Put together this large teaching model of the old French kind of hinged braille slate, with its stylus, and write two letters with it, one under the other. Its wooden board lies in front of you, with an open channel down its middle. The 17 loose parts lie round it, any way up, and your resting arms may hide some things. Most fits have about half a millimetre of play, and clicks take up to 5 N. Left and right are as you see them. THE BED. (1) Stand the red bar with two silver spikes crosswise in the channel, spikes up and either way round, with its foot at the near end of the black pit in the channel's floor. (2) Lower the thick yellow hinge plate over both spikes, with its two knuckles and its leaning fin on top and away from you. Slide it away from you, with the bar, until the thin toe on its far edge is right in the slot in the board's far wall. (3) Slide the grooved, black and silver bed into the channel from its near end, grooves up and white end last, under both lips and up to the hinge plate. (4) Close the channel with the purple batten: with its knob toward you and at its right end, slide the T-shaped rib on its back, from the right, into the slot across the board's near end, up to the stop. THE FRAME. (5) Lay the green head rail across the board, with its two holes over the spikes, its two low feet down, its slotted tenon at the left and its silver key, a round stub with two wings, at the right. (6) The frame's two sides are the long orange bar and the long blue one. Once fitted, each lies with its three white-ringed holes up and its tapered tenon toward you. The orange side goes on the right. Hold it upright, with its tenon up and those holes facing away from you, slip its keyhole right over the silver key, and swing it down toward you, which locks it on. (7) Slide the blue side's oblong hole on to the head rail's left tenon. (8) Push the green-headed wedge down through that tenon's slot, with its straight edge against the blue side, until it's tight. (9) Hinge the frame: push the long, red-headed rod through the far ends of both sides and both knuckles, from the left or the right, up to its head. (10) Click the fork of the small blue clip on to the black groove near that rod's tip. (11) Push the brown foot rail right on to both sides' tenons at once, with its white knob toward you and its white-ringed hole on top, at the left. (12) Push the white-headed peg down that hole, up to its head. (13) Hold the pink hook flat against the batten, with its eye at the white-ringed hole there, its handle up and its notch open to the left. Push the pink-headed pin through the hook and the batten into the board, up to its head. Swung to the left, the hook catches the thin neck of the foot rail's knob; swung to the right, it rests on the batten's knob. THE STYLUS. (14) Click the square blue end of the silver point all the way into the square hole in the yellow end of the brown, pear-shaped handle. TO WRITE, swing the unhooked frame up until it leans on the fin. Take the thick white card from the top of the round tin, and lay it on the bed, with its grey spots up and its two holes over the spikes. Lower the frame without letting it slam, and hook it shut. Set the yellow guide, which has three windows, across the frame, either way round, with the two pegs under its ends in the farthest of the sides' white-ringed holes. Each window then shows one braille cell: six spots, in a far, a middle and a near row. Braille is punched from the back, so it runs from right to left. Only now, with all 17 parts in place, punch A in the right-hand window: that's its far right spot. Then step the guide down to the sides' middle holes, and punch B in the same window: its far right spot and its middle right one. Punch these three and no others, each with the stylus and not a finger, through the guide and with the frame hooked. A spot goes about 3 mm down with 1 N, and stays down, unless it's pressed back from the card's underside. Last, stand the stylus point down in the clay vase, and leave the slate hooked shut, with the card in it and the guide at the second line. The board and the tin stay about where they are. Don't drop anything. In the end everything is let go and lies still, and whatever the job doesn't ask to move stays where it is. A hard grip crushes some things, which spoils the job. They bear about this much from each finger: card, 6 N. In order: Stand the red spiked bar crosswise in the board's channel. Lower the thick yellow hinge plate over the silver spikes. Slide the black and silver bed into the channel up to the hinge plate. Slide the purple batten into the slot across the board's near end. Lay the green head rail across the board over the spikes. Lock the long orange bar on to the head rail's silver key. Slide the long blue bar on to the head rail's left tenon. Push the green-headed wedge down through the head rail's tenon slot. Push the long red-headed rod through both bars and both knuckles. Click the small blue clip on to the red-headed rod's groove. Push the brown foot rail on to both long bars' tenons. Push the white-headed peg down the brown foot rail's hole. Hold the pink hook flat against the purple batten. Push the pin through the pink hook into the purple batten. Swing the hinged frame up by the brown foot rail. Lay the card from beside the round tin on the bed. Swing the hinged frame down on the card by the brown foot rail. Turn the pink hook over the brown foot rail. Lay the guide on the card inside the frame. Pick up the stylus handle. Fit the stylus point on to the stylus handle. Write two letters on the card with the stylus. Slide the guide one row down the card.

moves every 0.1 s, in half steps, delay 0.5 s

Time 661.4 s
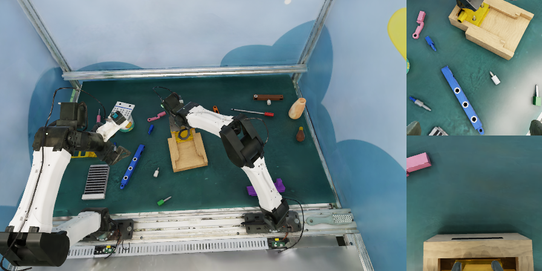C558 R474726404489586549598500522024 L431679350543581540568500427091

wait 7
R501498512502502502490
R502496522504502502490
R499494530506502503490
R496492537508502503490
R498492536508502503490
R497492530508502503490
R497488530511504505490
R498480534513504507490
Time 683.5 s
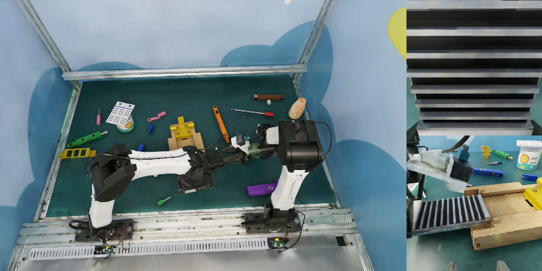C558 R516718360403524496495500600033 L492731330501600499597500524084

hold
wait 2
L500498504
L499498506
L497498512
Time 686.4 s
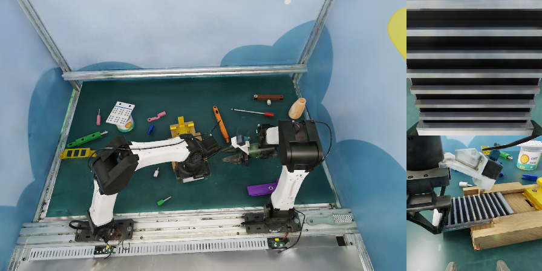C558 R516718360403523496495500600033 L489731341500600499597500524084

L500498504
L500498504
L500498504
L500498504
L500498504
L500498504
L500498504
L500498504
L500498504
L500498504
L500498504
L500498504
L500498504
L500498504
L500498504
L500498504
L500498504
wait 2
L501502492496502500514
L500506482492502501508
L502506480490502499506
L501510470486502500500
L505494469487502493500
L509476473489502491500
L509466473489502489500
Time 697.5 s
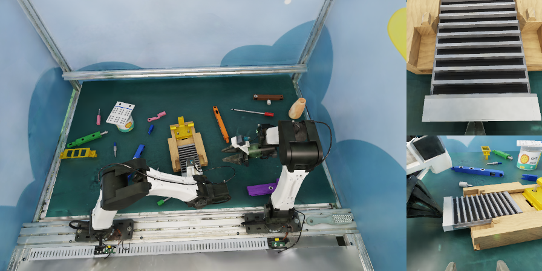C558 R516718360403523496496500600033 L488732342483572567598502522000

L502478534507498491500
L502476534507498491500
L502474534507496491500
L502472536507496491500
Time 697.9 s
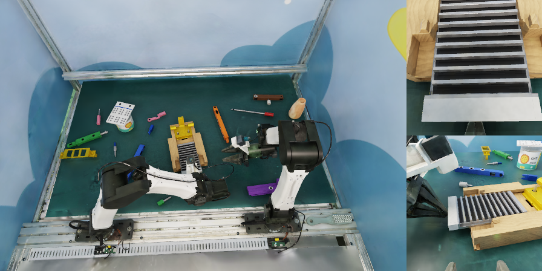C558 R516718360403523496495500600033 L487733344483572567597503522000

L504472536507498491500
L504472534509498491500
L504472536509498489500
L504470536509498489500
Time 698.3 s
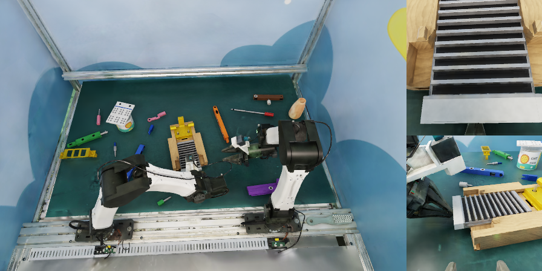C558 R516718360403523496495500600033 L486734347483573566598503522000

L504470536509496489500
L504468538509496489500
L504468536509496489500
L506468536509496489500
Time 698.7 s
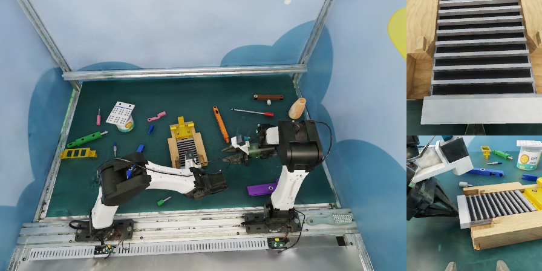C558 R516718360403523496495500600033 L486734349482573566598504522000

L506468534509496489500
L506468532509498489500
L507468527509498489500
L507468527509496489500
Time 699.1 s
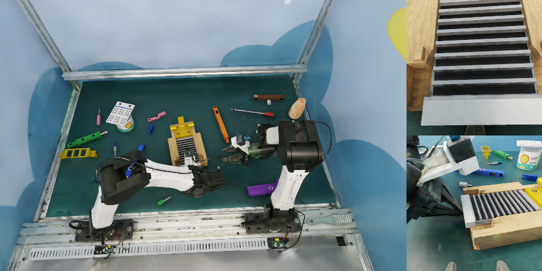C558 R516718360403523496496500600033 L485734351482573566598504522000

L507468525511496489500
L509468525511494489500
L507468527511494489500
L507468527511494489500
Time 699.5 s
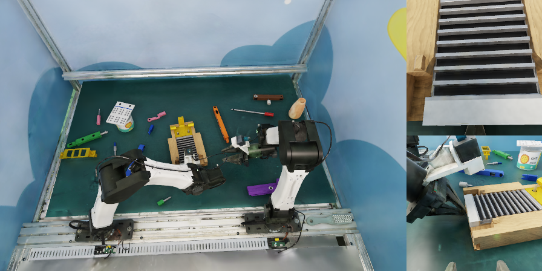C558 R516718360403523496496500600033 L484734353482573566598505521000

L507468527511494489500
L507468527511494489500
L507468527511494489500
L507468525511494489500
L509470525511496489500
L507470525513496490500
L507472525513496492500
L507474525515496494500
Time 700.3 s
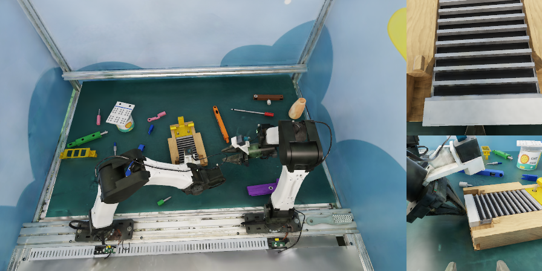C558 R516718360403523496496500600033 L484734353482574565598505521000

L505474524515496494500
L505474526515496494500
R501486508503500494500 L504478520514496496500
R500470514507502487500 L504484516512498499500
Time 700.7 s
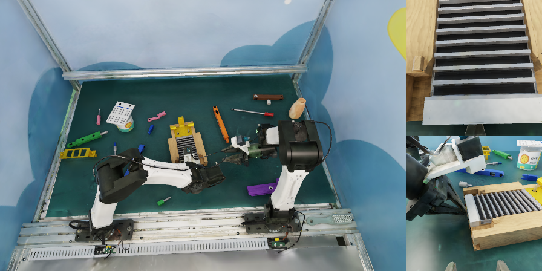C558 R516718360403523496496500600033 L485734353483575564598503521000

R506450519501510472500 L502490504508498501500
R513440523493518458500 L501496492504500504500
R526420535482536446500 L514476480506500499500
R535410544473552441500 L527458469506502495500
R544392553472572445500 L552444462495510492500
R553384561472586451500 L572440456485518492500
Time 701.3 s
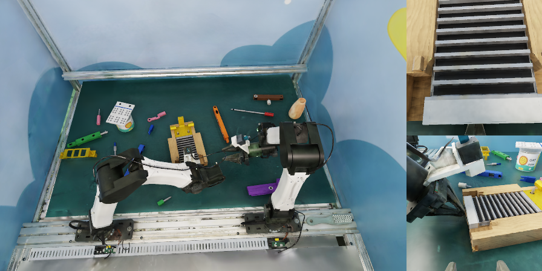C558 R516715360403526497496498600033 L485733353484575564598503521000

R561374564476596464500 L608462458465538492500
R566366569481600476500 L632490455447556494500
R565372563487594489500 L666508453442578488500
R563378555494588497500 L687526449442594484500
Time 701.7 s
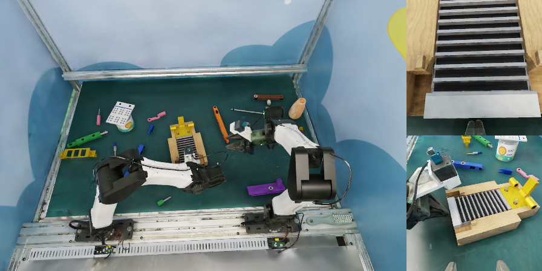C558 R520698366412546513512495599033 L487731352484575565598502521000

R551406543498570502500 L689532447449604479500
R538426534502554502500 L695520446456610471500
R525468527498536500500 L695502442470614461532
R515498525496522498500 L695486440479616454532
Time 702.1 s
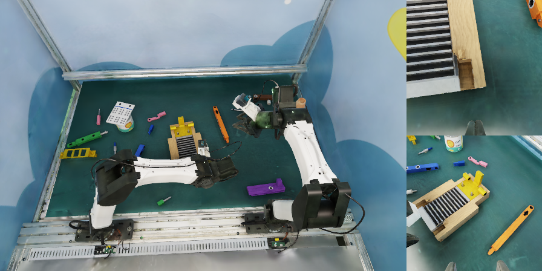C558 R527676375432560542550497586033 L504719350502581558600493506000

R509504523498514498500 L683480441490616447523
R505500524502508498500 L675476442498616442500
R503494524506506497500 L651484445506608441500
R503492524508506497500 L633490447509600441500
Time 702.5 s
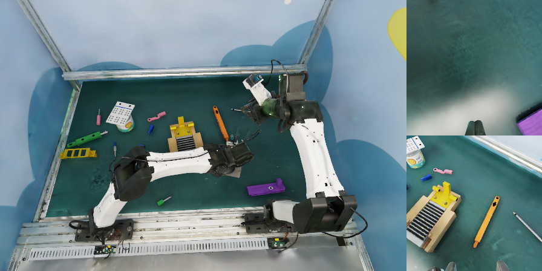C558 R534663380447562558574500567033 L531719348532589532592479467006

R503490524508506497500 L592512443507582455500
R503490524510506497500 L564528445502566466500
R503490524510504497500 L539524449500546478500
R502490522510504497500 L530510458498532482500
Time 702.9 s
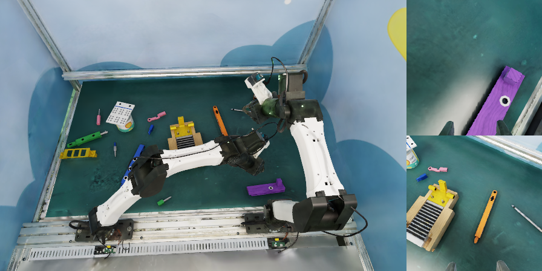C558 R535664380450565558578504563033 L556716346560579506559461429035

R502490522510504497500 L528496465496522484500
R502490522510504497500 L527492471496518484500
R502490522510504497500 L527496471496516484500
R502490522510504497500 L523502471494516487500
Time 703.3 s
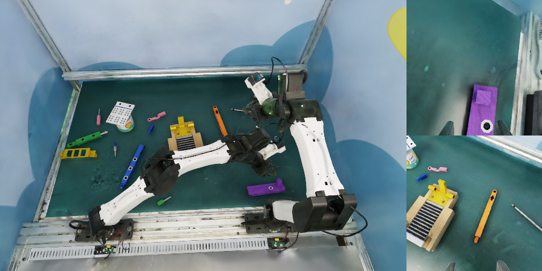C558 R535664380451565558578504562033 L567719343571569487526456414035

R500490522510504497500 L523504471495514489500
R500490518508502497500 L521506472495514491500
R500494514 L519506472495514491500
R501494510 L521506472495514491500
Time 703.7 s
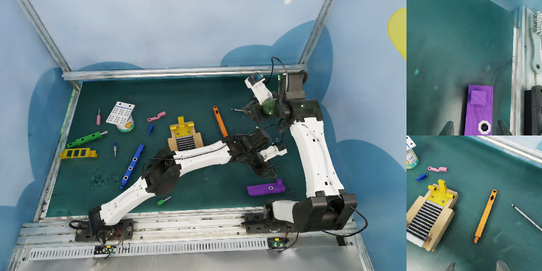C558 R535664380451565558578504562033 L568719342572568483521456412035

R499494508 L521506472495514491500
R499492508 L521506472495514491500
R499492508 L521506472495514491500
R499492508 L521506472495514491500
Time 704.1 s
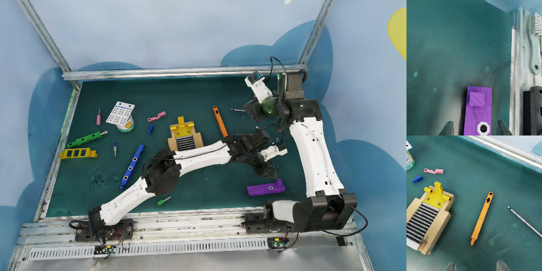C558 R535664382452564560579501561033 L568718342572567483520457412035

R499492508 L519506472493514491500
R499492508 L517506474495512491500
R499492506 L513504476495510492500
R498492504 L512498481497508494500
R498492502 L510502481498506496500
R500492502 L510502481498506496500
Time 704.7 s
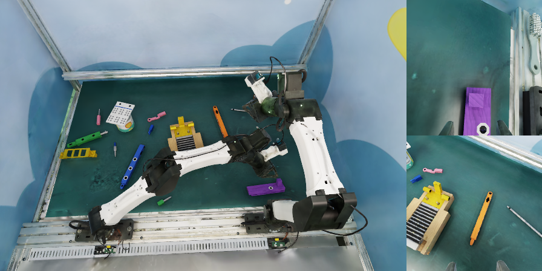C558 R535664382453564560579501561033 L569719341573566482518456412035

R500494502 L508502481498506496500
R500494502 L508502481498506496500
R500494502 L508502481498506496500
R500494500 L508502481498506496500
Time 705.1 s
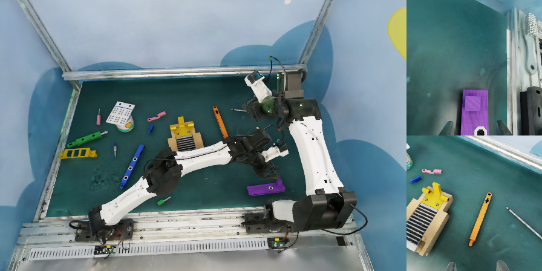C558 R535664383453564560579501561033 L569719341574565480516455412035

R500494500 L508504481498506496500
R500494500 L506504485498506498500
R500494500 L504506485
R500494502 L504506485
R500494500 L504506485
R500494500 L504506485
R500496500 L505504487
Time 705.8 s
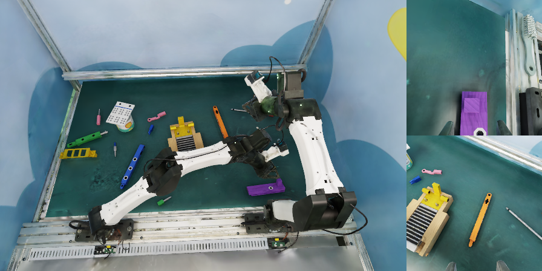C558 R535664383453564561579500561033 L570718341574564480515455412035

R500496500 L503508492498502500500
R500496500 L504510498498500500500
R500496500 L511522487498502500500
R500496500 L517532476496504500500
R500496500 L519532476
R500496500 L519530476
R500496500 L522520477498504496500
L522510481497504494500
L521510486497504494500
L517512486
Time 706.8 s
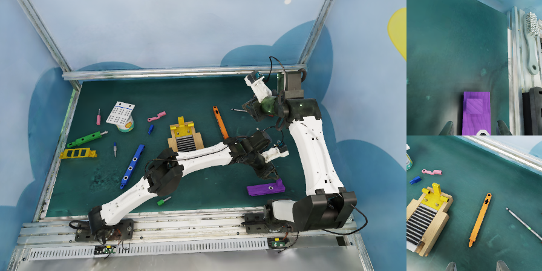C558 R535664383453564561579500561033 L570722341574564479515455412035

L516514484
L516510482
L516508482
L516506480
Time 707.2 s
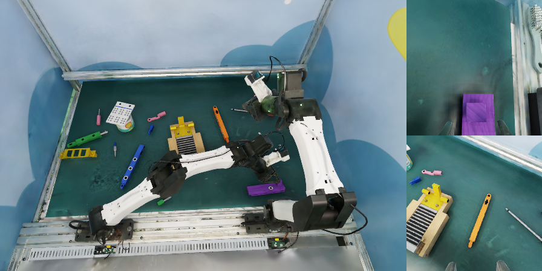C558 R535663383453564561579500561033 L572726339573565478514455412035

L514504482
L512502485
L510500485
L508498485
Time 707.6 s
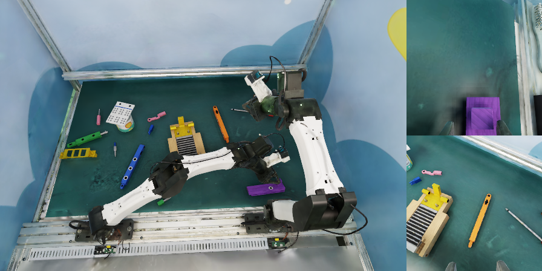C558 R535663383453564561579500561033 L573728339573564478514455412035

L508498485
L508498485
L508500485
L508500485
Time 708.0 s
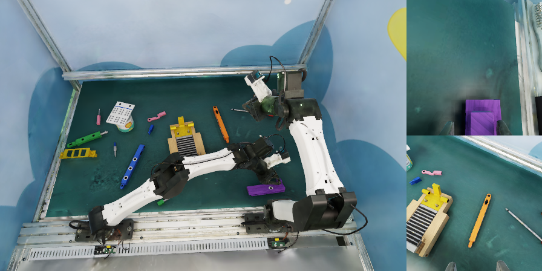C558 R535663383453564561579500561033 L574729339573564478513455412035

L508498485
L508500485
L508498485
L508498485
L508500485
L508498485
L508500485
L508498485
L508500485
L508498485
L508498485
L508498485
L508500485
L508498485
L506500485
L507500487
L507500489
L505500489
L501500494498500500500
L500500500
hold
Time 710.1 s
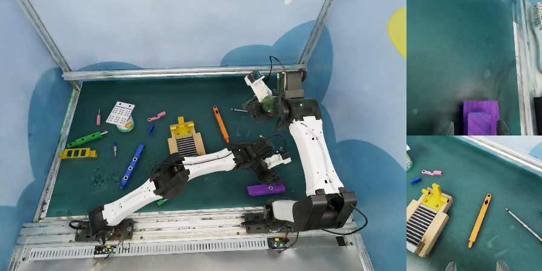C558 R535663383453564561579500561033 L574729338574564478512455412035

L501500492
L504502483
L504504483
L504504483
L506504481496502500500
L504504485
L503504488
L503504492
L503504492
L503504492
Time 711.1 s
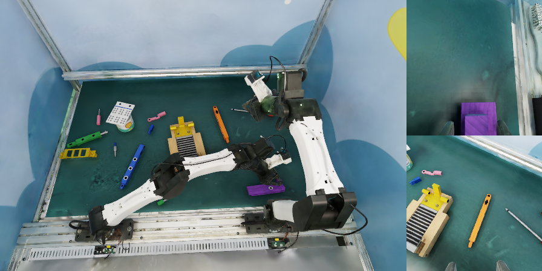C558 R535663383453564561579500561033 L575728338574564477512455412035

L503504492
L503504492
L501502490
L501502490
L501502490
L501502490
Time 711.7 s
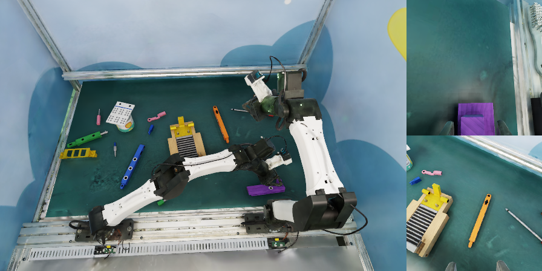C558 R535663383453564561579500561033 L575729337574563477512455412035

L501502492
L501502492
L501502492
L501502492
L501502492
L501502492
L501502492
L501502494
L501502494
L499502494
L499502494
L499502494
L499502494
L499502494
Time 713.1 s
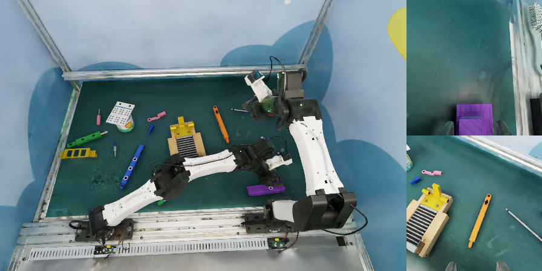C558 R535663383453564561579500561033 L575729337574563477512454412035

L499502494498500500492
L499502494498500500492
L499502494498500500484
L499502494498500500484
L499504494500500500486
L499504494500500500488
L499504494500500500493
L497502494500502502493
L497502494500502502493
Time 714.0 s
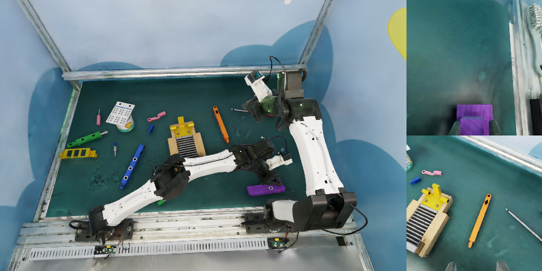C558 R535663383453564561579500561033 L575729337574563477512454412020

L497502494
L497502494
L497502494
L497502494
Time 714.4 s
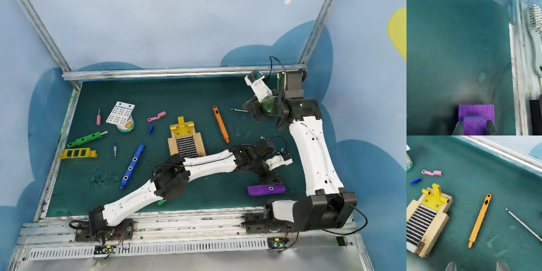C558 R535663383453564561579500561033 L575729337574563477512454412018

L497502494
L497502494
L497502494
L497502494
L498502496
L498502496
L498502496
L498502496
L498502496
L498502496
L498502496
L498502496
L500502496
L498502496
L498502496
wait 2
R484498504502492498500 L506452501503500492490
R470496505504482498500 L512400503506500483490
R432516504501460494500 L506402501507500487490
R404542503497442490500 L500406500505500489490
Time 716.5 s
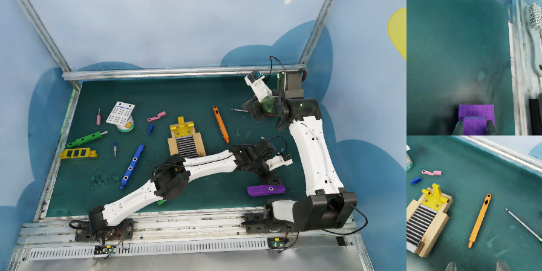C558 R535663383453564561579500561033 L575729336574563477512454412018

R370566490492420487500 L490398503507500487490
R355574478492408487500 L481388510510498485490
R348570459495402491500 L465390512518500484490
R351566444495400494500 L458392517526500479490
R375558440494414499500 L448398522538502476490
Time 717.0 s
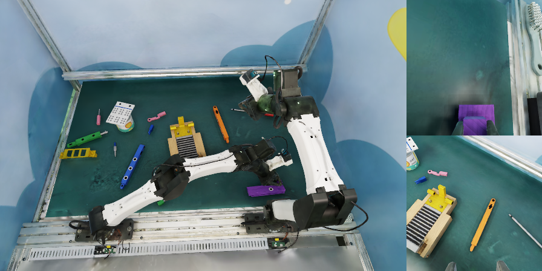C558 R529663383448564557572497569033 L575728335573564476512453412017

R397548441494428503500 L441402533547502473490
R434546451492452503500 L433404546561504469490
R460544462490470503500 L426402559571506468490
R475536475490484501500 L413402570585506468490
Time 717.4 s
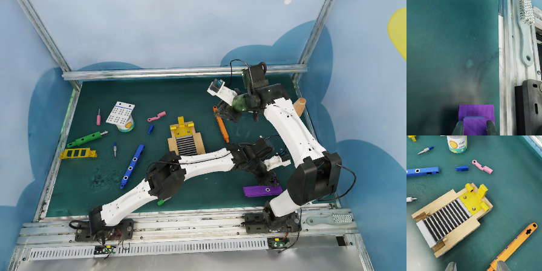C558 R506674381434570528534495594033 L570723333571566475511454412017

R482536482490490501500 L408400575597508469490
R486538483488494499500 L398402578608510474490
R490540483486496500500 L396404580614510477490
R496540482484496498500 L394408582619510485490
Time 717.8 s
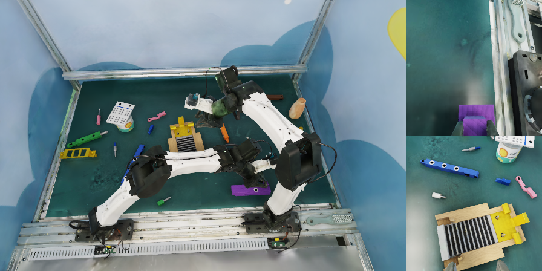C558 R490681374429570505501494600033 L557719331572567481505468405017

R500538480481496496500 L393412584622508492490
R502536480481496496500 L392416582623506500490
R502534480481496496500 L390418583621504507490
R502532480482496498500 L390424581620502515490
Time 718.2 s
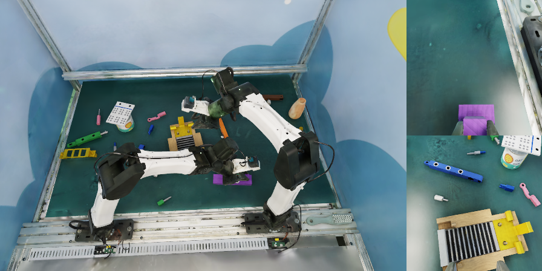C558 R487682373428569503497492600033 L538713336575566500495506400017

R502532480484498498500 L390426581619498521490
R502532480482498498500 L396434582616494527490
R502532480484496498500 L399440584614492534490
R502528480484496498500 L419460587601490535490
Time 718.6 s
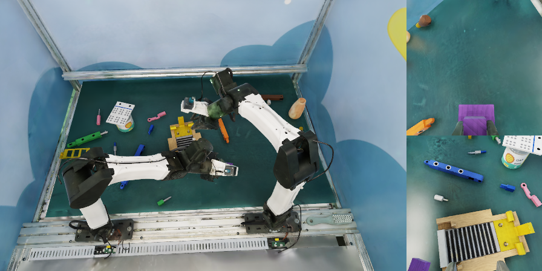C558 R486682373428569503497492600033 L520707343576560525484554417017

R502528480484496498500 L435478586589486536490
R502528480484498498500 L462478575569486524490
R502528480484498498500 L479482565552486516490
R502528480484496498500 L483478548535488506490
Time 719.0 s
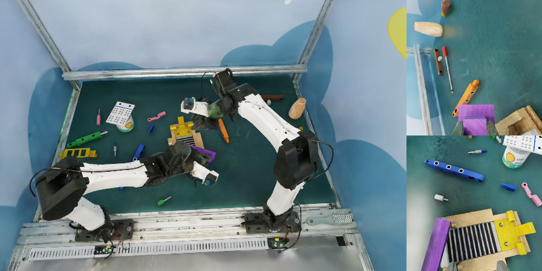C558 R486683373428569503497493600033 L504704350570552549469584456017

R502528480484496498500 L484470538526488497490
R502528480484496498500 L485464530519488492490
R502528480484498498500 L485470526513488490490
R502528480484498498500 L484476522511488491490
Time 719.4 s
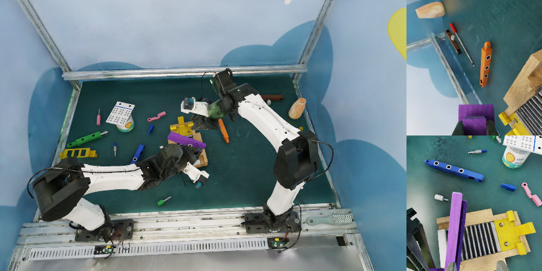C558 R486683373428569503497493600033 L496706359561544566451586488017

R502528482484498498500 L484478522509488491490
R502528482484496498500 L482478522509488491490
R502528480484496498500 L482478522509488491490
R502528480484496498500 L482478522509488491490
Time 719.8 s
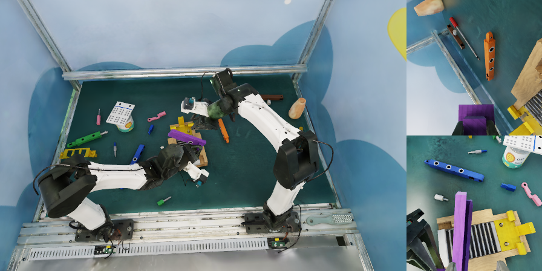C558 R486683373428569503497493600033 L496705361560541569447585496017

R502528480484498498500 L484478522507488489490
R502528480484498498500 L484478520507488489490
R502528482484496498500 L484478520507488489490
R502528482484496498500 L484480520507488489490
R502528480484496498500 L484480520507488489490
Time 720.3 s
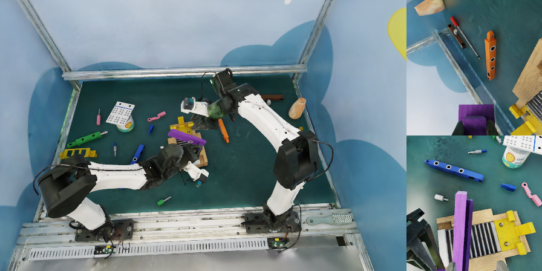C558 R486683373428569503497493600033 L496705361560540569447585497017

R502528480484498498500 L484480520507488489490
R502528480484498498500 L484478520507488489490
R502528480484496498500 L484478520507488489490
R502528480484496498500 L486480518507488491490
R502528480484496498500 L488482515507490491490
R502528482484498498500 L489482513505490491490
R502528480484498498500 L489484513505492491490
R502528480484498498500 L489484513505492491490
R502528480484496498500 L489484513505492491490
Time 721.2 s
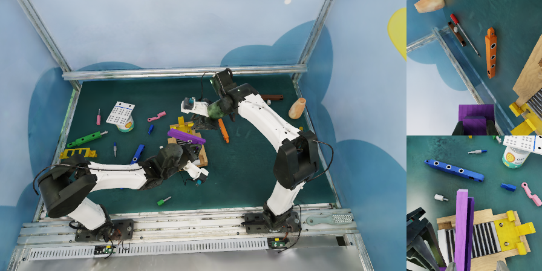C558 R486683373428569503497493600033 L495705362559539570447585497017

R502528480484496498500 L489484513505492491490
R502528480484496498500 L491484511505492491490
R501518488490498499500 L495492507502496496490
R500508496498500500500 L500500500500500500490
R499516492494502501500
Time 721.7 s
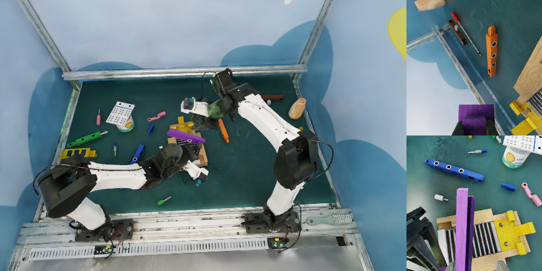C558 R486683373428569503497493600033 L495704363559538571448585497017

R500526486492502501500
R502536480488504501500
R499536476486504504500 L500496502
R497526476489504505500 L500496502
R494518479491504507500 L500496502
R488512481493502507500 L500494502
R484510486493502507500 L500494502
